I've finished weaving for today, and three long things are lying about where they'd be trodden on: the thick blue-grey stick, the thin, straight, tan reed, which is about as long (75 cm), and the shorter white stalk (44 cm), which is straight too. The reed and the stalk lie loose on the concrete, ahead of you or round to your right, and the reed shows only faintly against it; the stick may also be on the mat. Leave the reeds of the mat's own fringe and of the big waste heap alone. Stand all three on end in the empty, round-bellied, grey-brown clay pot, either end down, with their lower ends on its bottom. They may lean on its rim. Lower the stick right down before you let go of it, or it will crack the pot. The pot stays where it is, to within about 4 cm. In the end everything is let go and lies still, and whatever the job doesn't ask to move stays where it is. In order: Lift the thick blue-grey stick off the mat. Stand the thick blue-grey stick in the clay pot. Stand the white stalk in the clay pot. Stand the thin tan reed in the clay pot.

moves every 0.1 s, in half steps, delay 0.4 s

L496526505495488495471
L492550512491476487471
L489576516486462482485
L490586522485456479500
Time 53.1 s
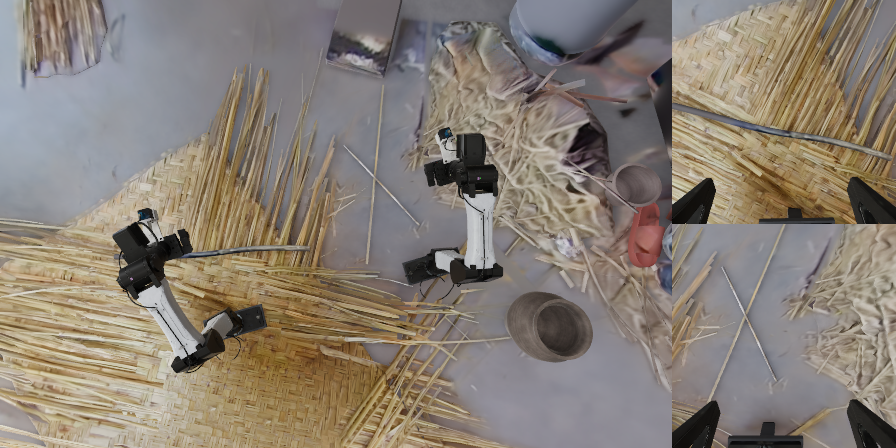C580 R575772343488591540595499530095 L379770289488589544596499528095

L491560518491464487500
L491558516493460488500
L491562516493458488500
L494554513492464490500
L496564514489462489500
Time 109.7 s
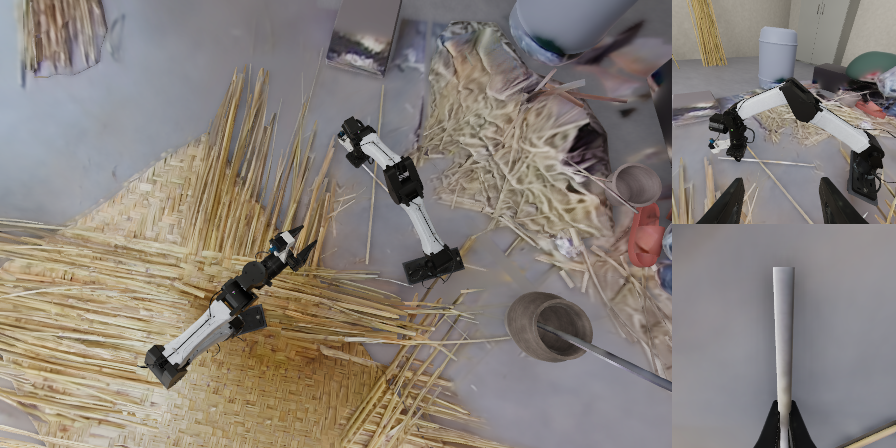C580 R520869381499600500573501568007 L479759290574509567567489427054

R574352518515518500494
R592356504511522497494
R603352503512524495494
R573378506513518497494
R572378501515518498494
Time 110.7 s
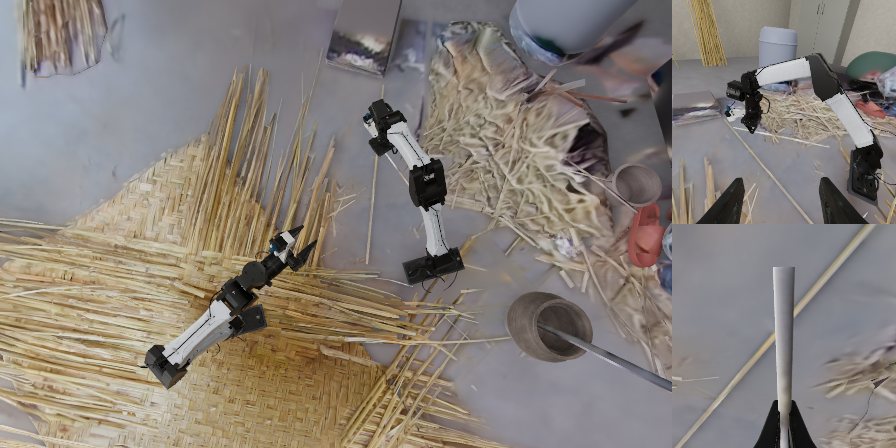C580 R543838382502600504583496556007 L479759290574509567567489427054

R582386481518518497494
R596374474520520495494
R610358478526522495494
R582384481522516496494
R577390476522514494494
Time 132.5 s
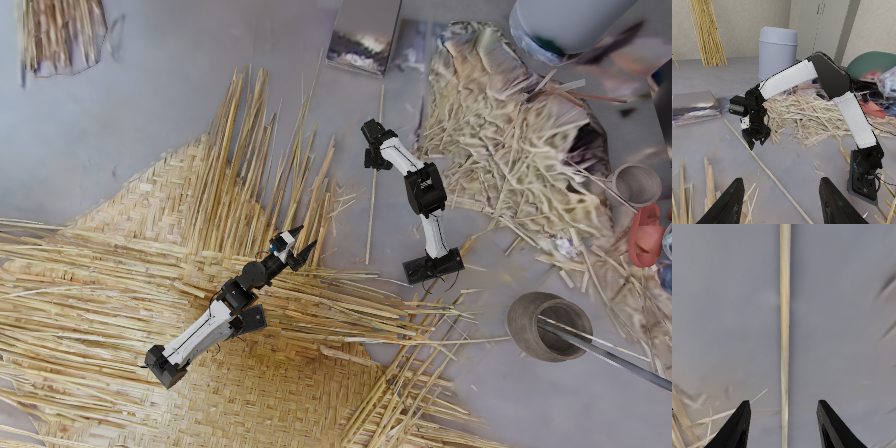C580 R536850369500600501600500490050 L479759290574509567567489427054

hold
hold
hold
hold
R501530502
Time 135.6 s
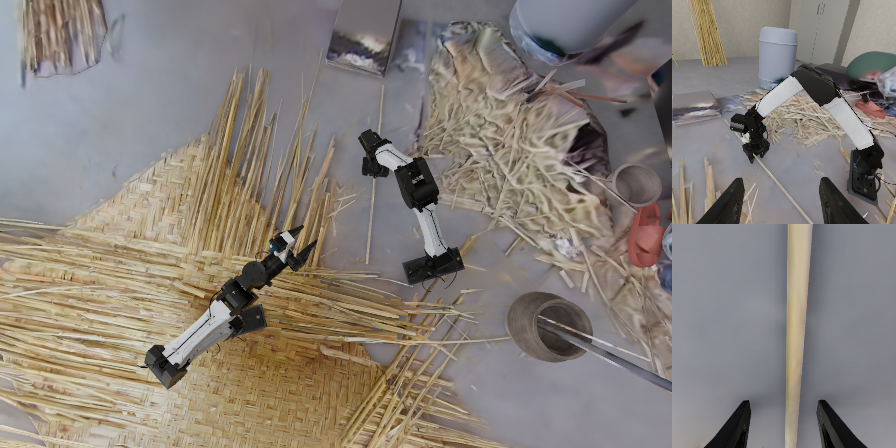C580 R535869369499600499600501490032 L479759290574509567567489427054

R508516492496500499493
R506516491496498499493
R507514489
R506514491
R506514491
R506514491
R506514491
R506514491
R506514491
R506514491
R506514491
R506514491
R506514491
R506514491
R506514491
R510476492499500498492
R514436494
R540400498501504498492
R563366503504508499492
R586348511510514501492
R562374517514510502492
R564386516516508500492
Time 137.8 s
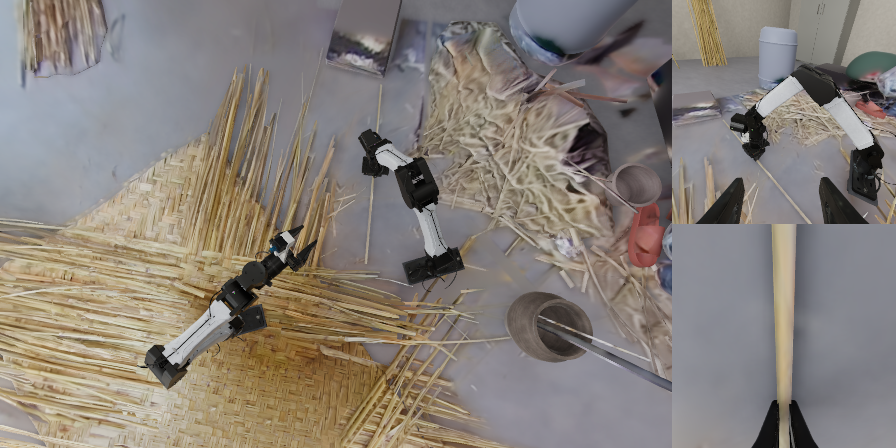C580 R536867368500600498600500490009 L479759290574509567567489427054

R572394509517508498492
R590384504518510497492
R604368514523514498492
R607362519528516497492
R603366512528516497492
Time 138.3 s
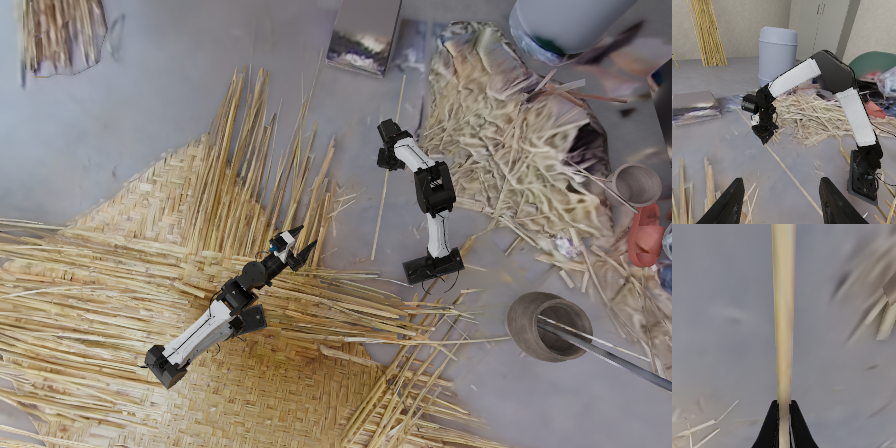C580 R552849369499600501598501480009 L479759290574509567567489427054

R598370504526514497492
R598372498526516497492
R599372496526516495492
R597368493529516493492
R596366491529516491492
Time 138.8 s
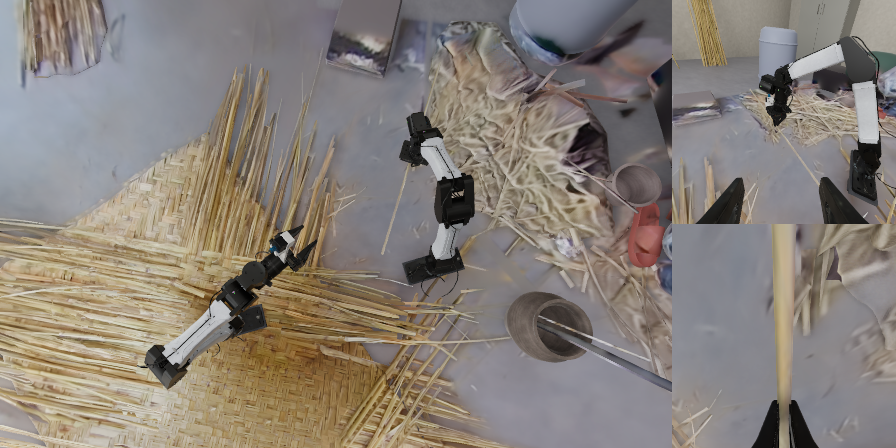C580 R570832371499599511595505468009 L479759290574509567567489427054

R594360489532516490492
R594354490534516489492
R594352484537516487492
R594352476537518485492
R592354465536518483492
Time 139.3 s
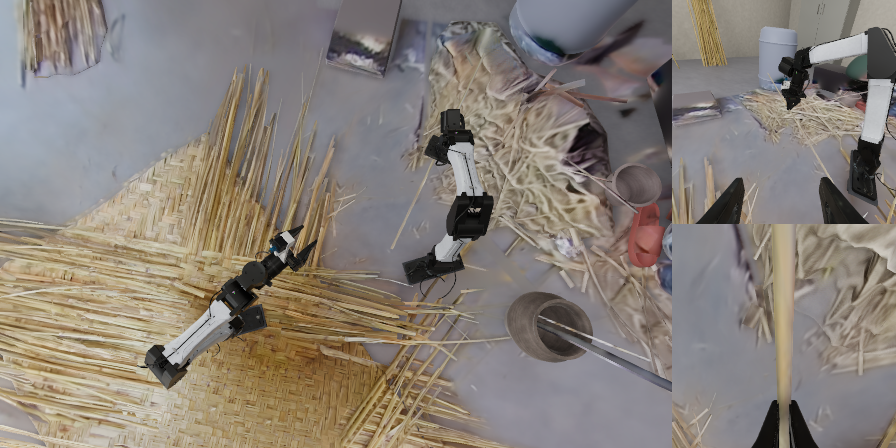C580 R591813369503598522589508455009 L479759290574509567567489427054

R590354460536516481492
R587356453535516477492
R585356447537516473492
R583358440535516470492
R580358435536516466492
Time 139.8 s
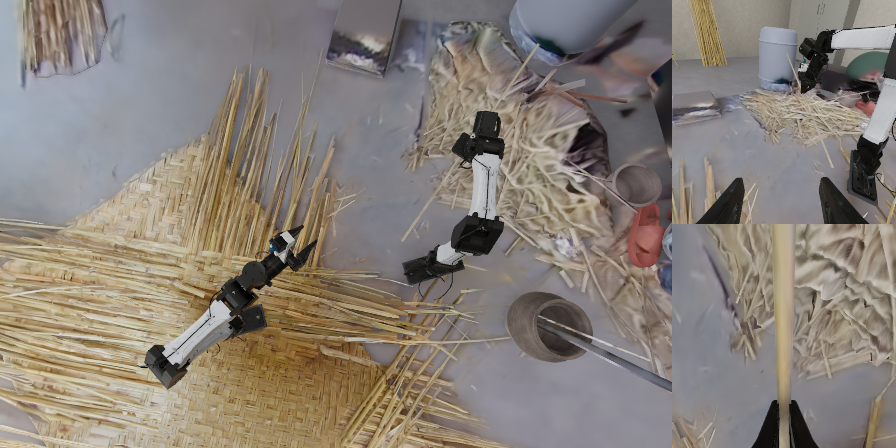C580 R608796364510593534583511445009 L479759290574509567567489427054

R579356430535518462492
R576358426534518460492
R575356423535520456492
R574354419534520451492
R570350420535520447492
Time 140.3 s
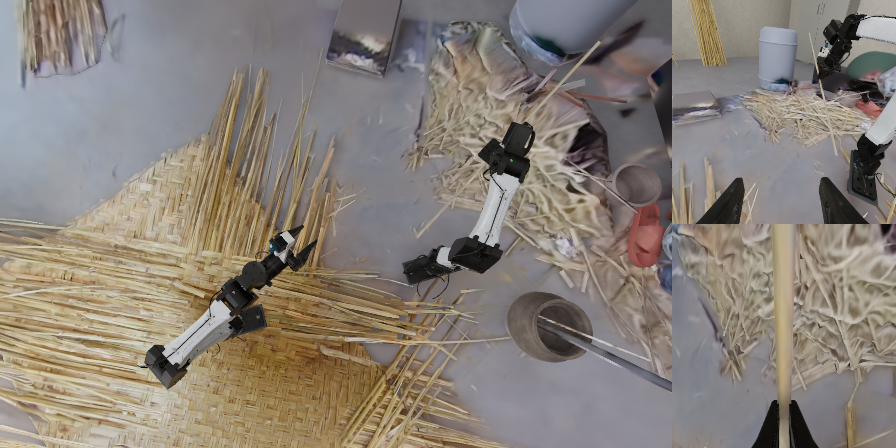C580 R625779353526585545576510436009 L479759290574509567567489427054

R546376444529514456492
R544374444529514454492
R548366438528516452492
R559348421530522444492
R540364438528516452492
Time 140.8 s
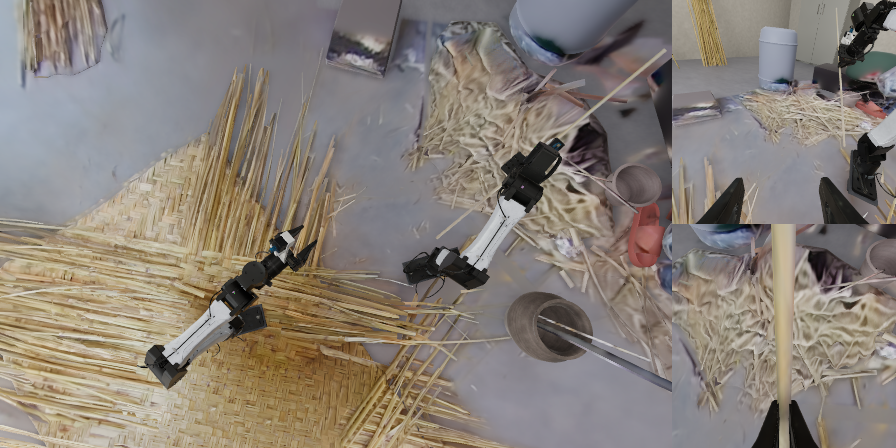C580 R639763339549572549568504427009 L479759290574509567567489427054

R532356436527516447492
R532350430527518445492
R525368440523516452492
R523354430524518449492
R519342424524520444492
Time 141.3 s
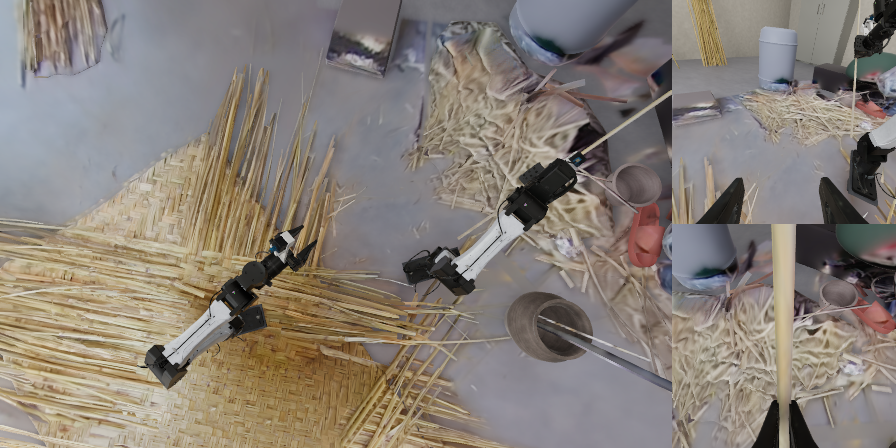C580 R648751329565559548561498421009 L479759290574509567567489427054

R512362435522516450492
R506350427521518446492
R503342420520520441492
R498360431518518449492
R494350424517520447492
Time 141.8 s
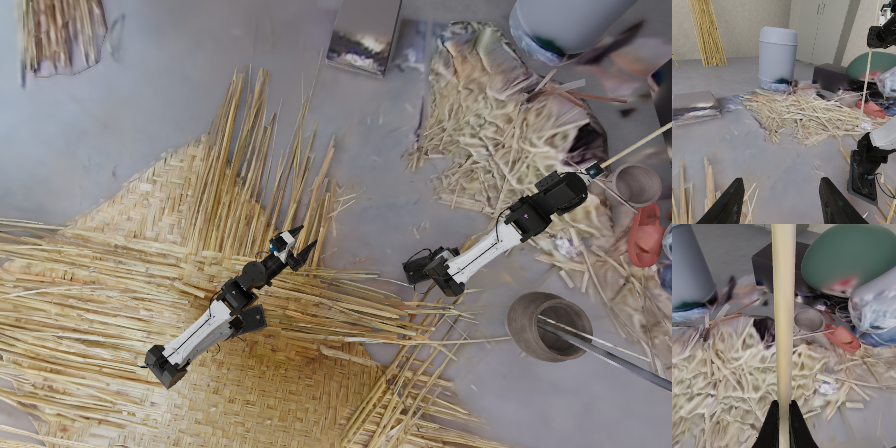C580 R657738318580543541549492413009 L479759290574509567567489427054

R490342416516522442492
R485358425514518448492
R481354418513522445492
R475348410509524444492
R471362426509520451492
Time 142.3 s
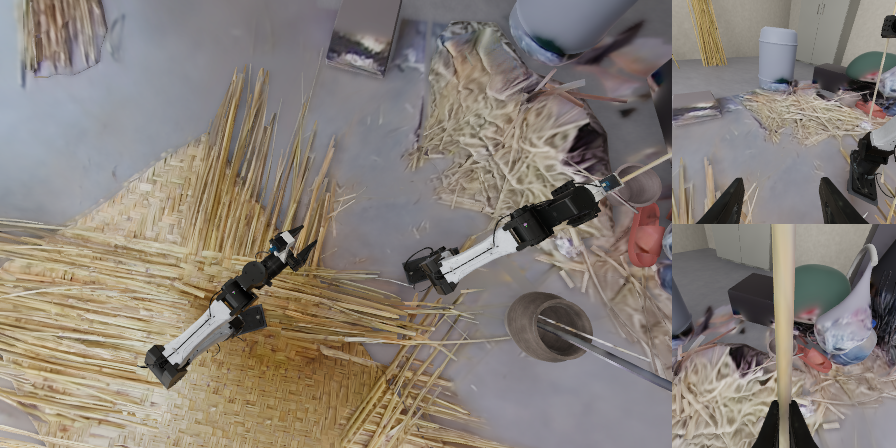C580 R663725307591527532536487408009 L479759290574509567567489427054

R466360414508524448492
R467366410504526449492
R466380404503528453492
R461388423501522457492
R457402453500514463492
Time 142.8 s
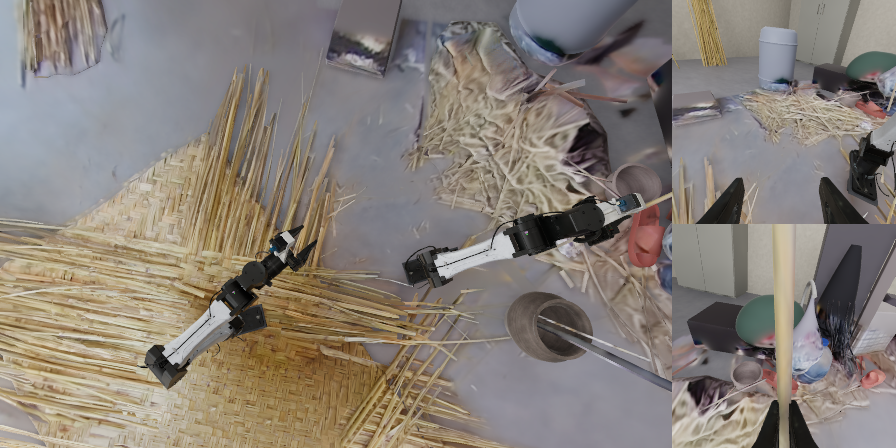C580 R666712293598510517519483403009 L479759290574509567567489427054

R455412469499508465492
R454416473501508467492
R454420473500508469492
R454424477502506471492
R453426475502506471492
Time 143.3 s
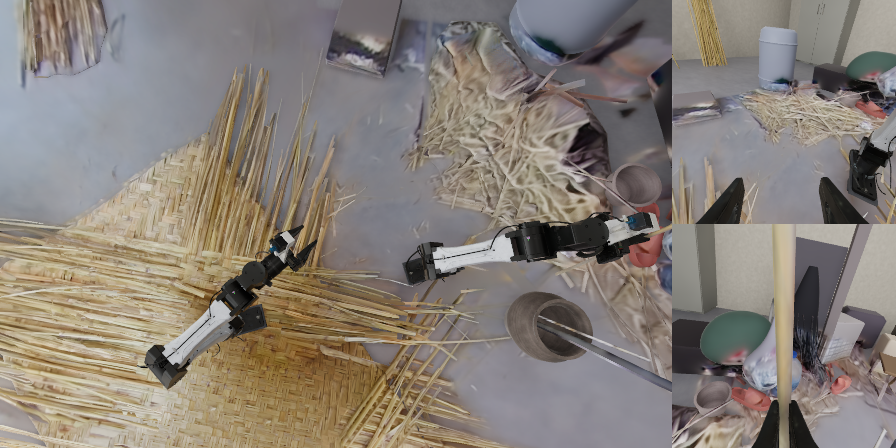C580 R668705278600500501501481402009 L479759290574509567567489427054

R454426477500506471492
R453426481500504471492
R453428489499502473492
R454432496501500473492
R452432499501500475492
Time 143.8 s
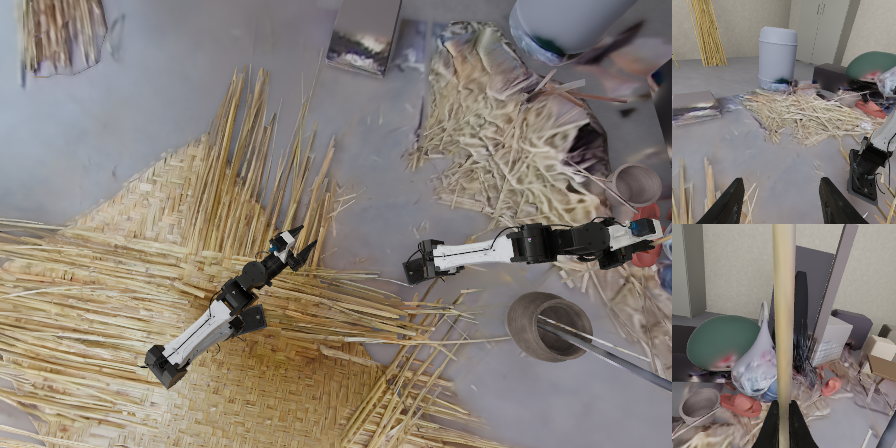C580 R669703273600498495495480402009 L479759290574509567567489427054

R452432499501500475492
R453434497501500475492
R451434497501500475492
R454440496500500477492
R461450498501500482492
R477472500501500488492
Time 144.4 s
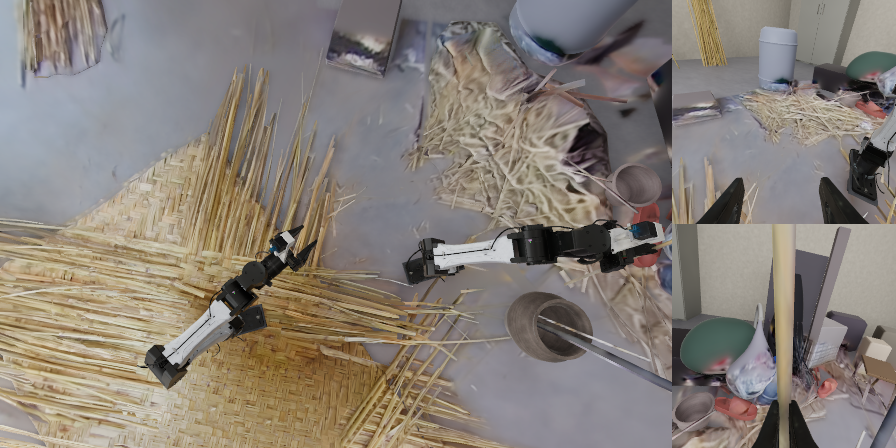C580 R669702272600496494493480402009 L479759290574509567567489427054

R498494501
R512514501
R516520500500500508492
R515520500500500508492
R511518499500500506492
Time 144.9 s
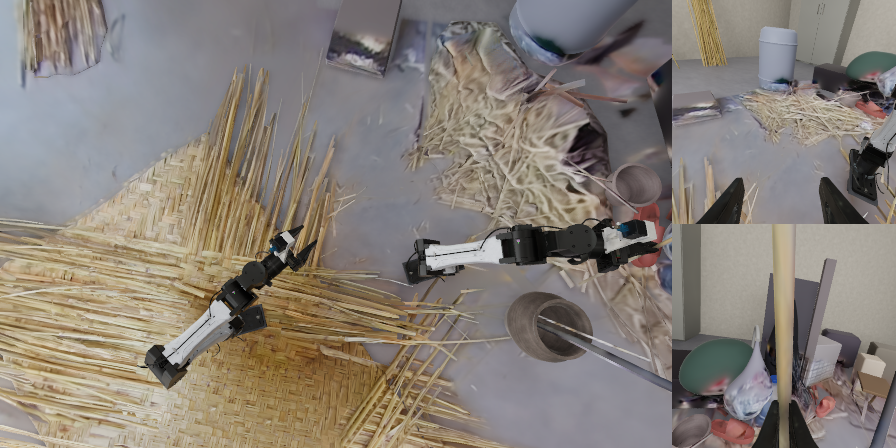C580 R661691272598482494491482402009 L479759290574509567567489427054

R506514500
R504512501
R499506502
hold
hold
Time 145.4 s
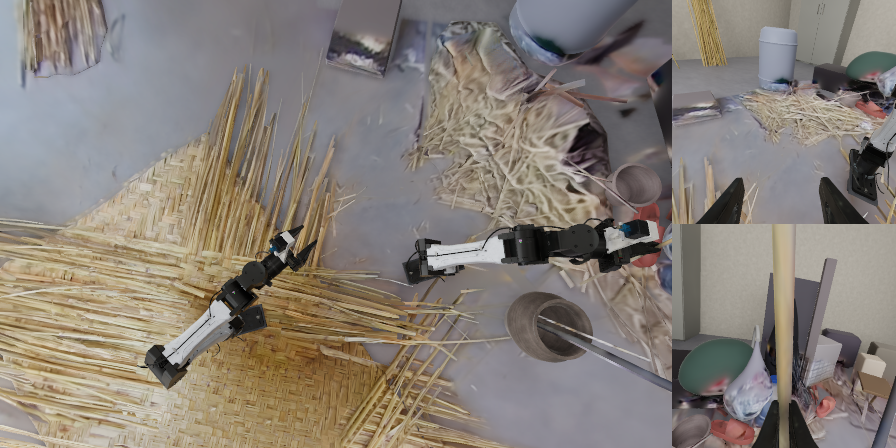C580 R663693272599485494491481402009 L479759290574509567567489427054

hold
hold
hold
hold
R498492470499510498492
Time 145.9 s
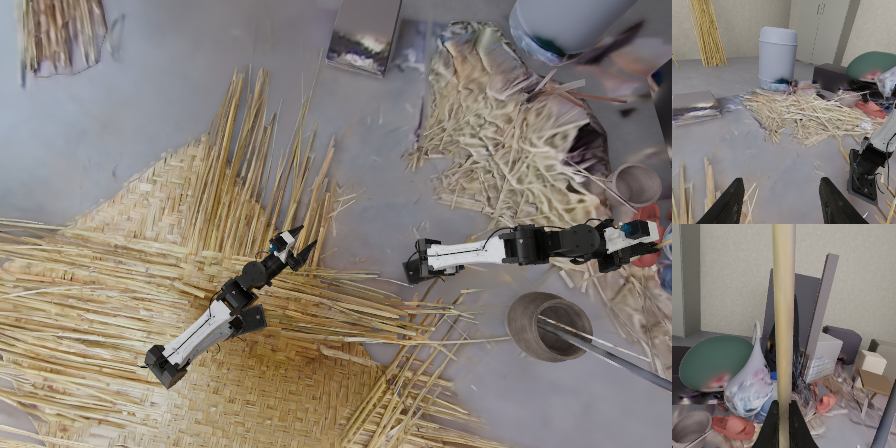C580 R663694272599486494491481402009 L479759290574509567567489427054

R500486440499520496492
R499486435499520496492
R501486434499520496492
R504486431501520496492
R506484425501520496492
R505488421503520497492
R502492424505518497492
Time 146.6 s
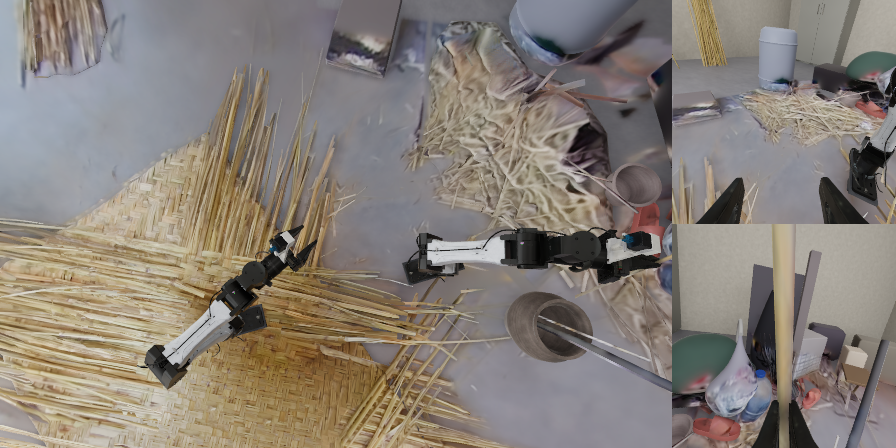C580 R663695262598486483481481404009 L479759290574509567567489427054

R501496430505518497492
R504506433508516500492
R508518432510514501492
R512526435510512501492
R517544445510510503492
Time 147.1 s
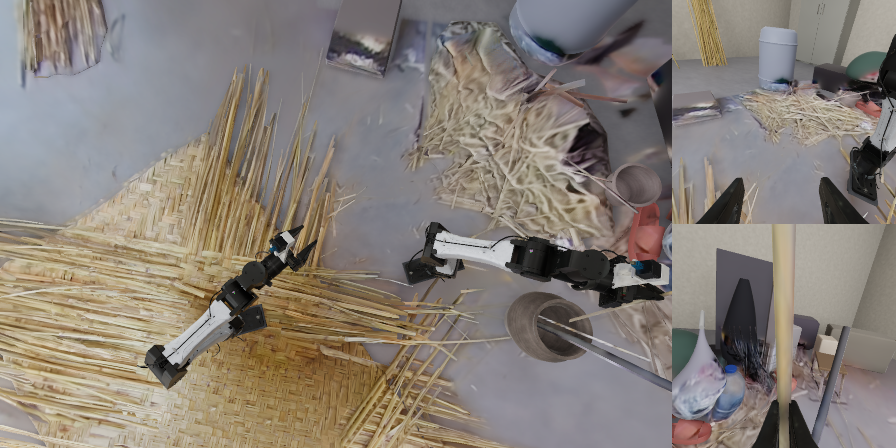C580 R664697244593490466464482408009 L479759290574509567567489427054

R525560455512506503492
R526562459510506503492
R518558464508506500492
R513550468507506498492
R510542472505504495492
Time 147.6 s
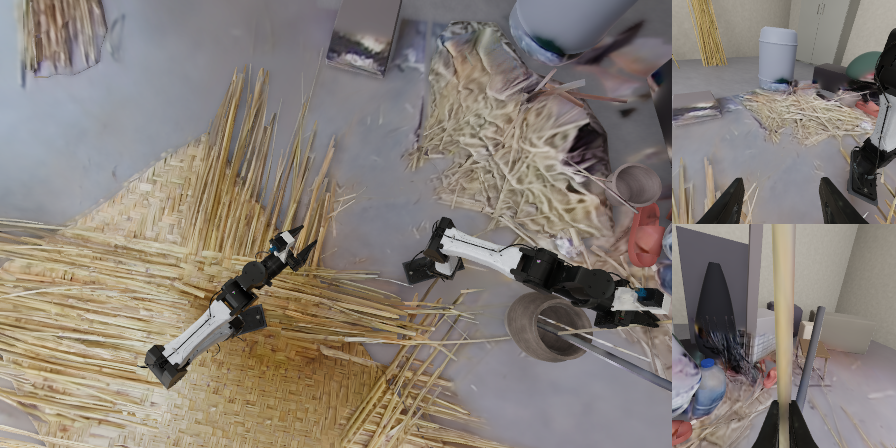C580 R665706231590497456456485411009 L479759290574509567567489427054

R510542472504504493492
R510544472504506493492
R511542474504506493492
R512542472504506495492
R511542468504506495492
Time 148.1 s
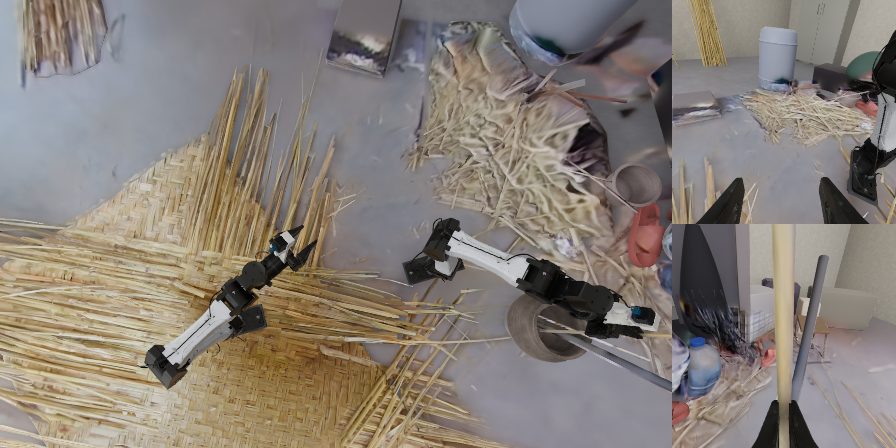C580 R670724224588508453454488412009 L479759290574509567567489427054

R511544466504506495492
R516550465504506495492
R520556466505506497492
R522556467505506497492
R522560465504506499492
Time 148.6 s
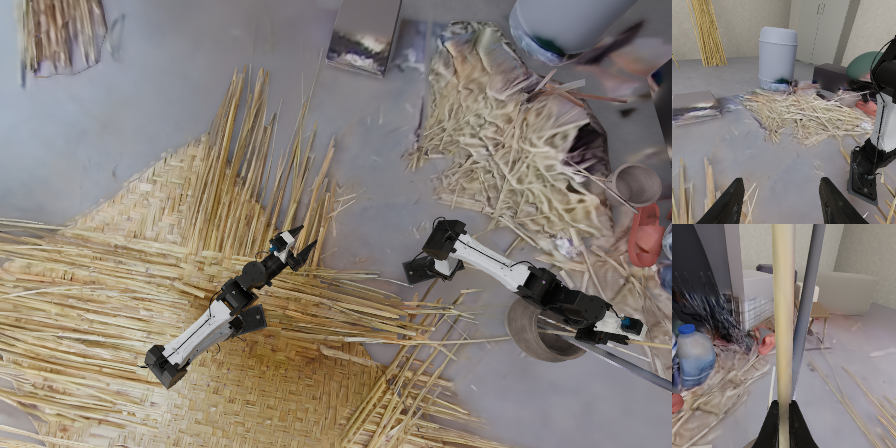C580 R672739219586514450451491413009 L479759290574509567567489427054

R521560462504506499492
R519556462503508497492
R518552465503506497492
R517544469503506497492
R514532471501506496492
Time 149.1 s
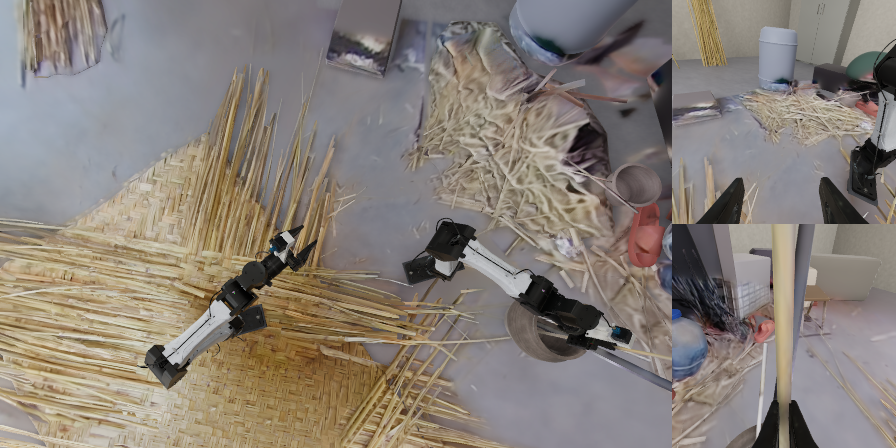C580 R675755213583520449449493414009 L479759290574509567567489427054

R511524474500506494492
R507512481500504494492
R505512483499504496492
R507510483
R507514483
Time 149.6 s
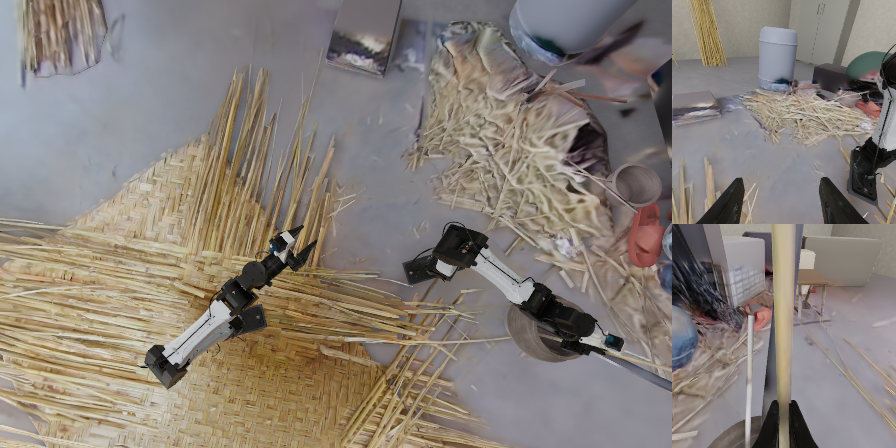C580 R677767209582524448447495415009 L479759290574509567567489427054

R507516483501504498492
R504516485
R504518485
R504520485502504501492
R504518486
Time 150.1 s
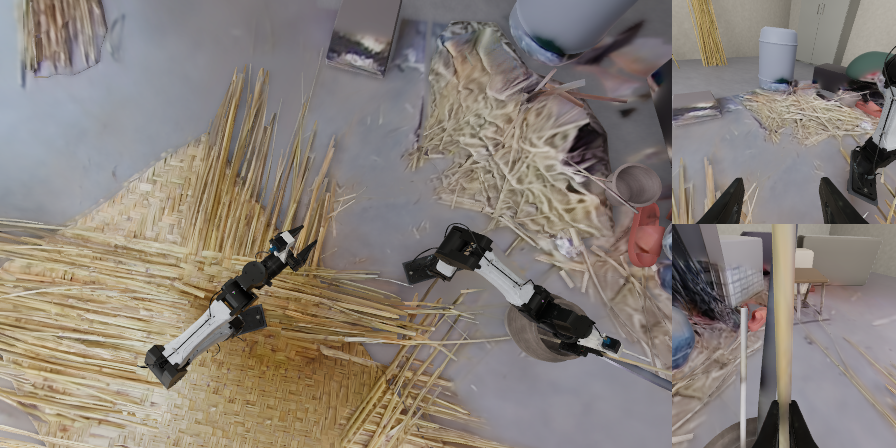C580 R678770207581524447446496416009 L479759290574509567567489427054

R503514488
R501510490
R501510490
R501510490
R501510490
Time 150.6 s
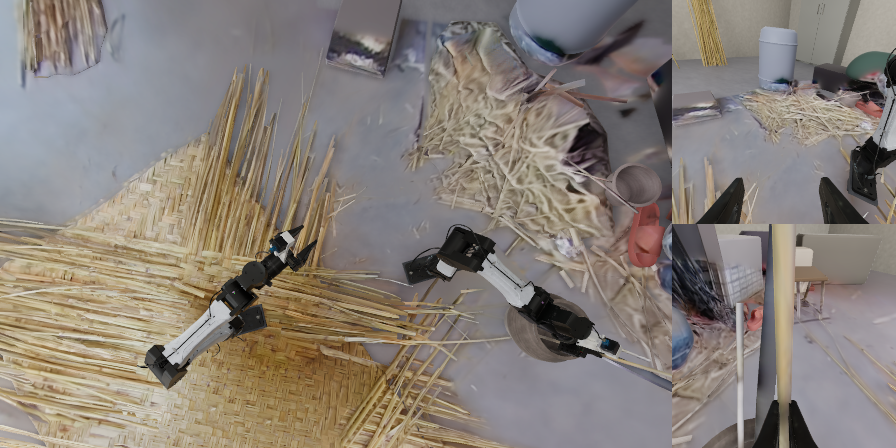C580 R678771207581524447446496416008 L479759290574509567567489427054

R500508492
R502506494
R501502496
R499502496
R499502496
R499502498
R501502498
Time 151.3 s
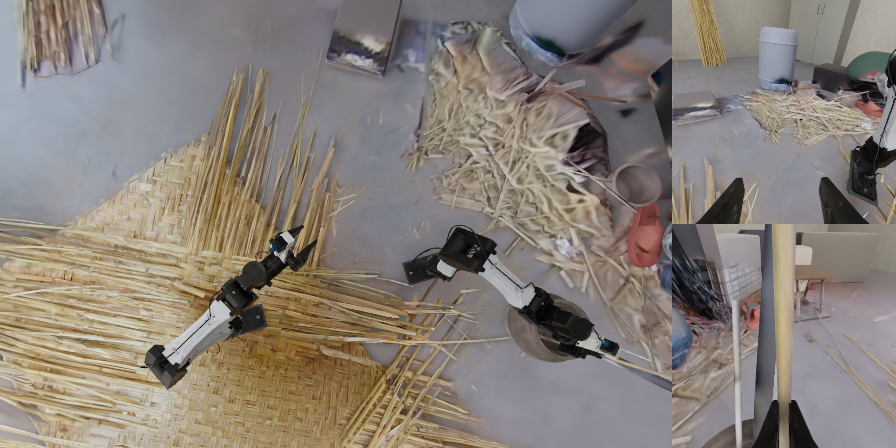C580 R678772206581524446445497416008 L479759290574509567567489427054

hold
R501502498499500502527
R500502500499500502527
R498500499500500500520
R497494503
R499494504
R499492504
R478486519
R456478533
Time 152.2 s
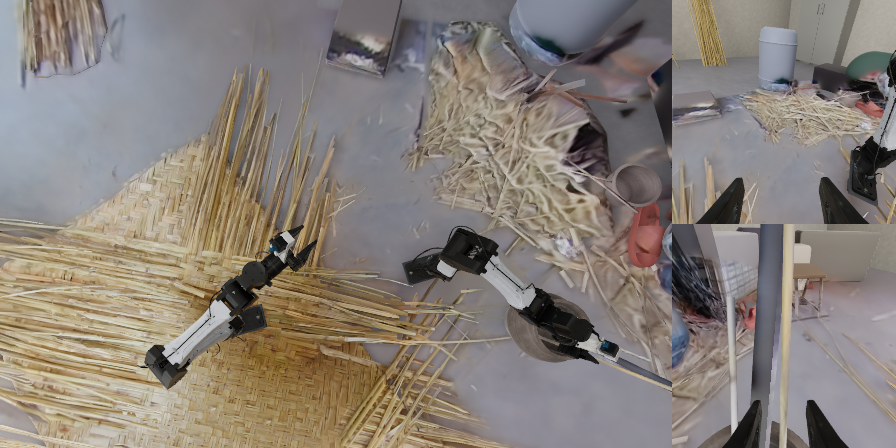C580 R678773205580525446445496416034 L479759290574509567567489427054

R435472549
R426464552
R441476542
R448492538
R458504534505498505500
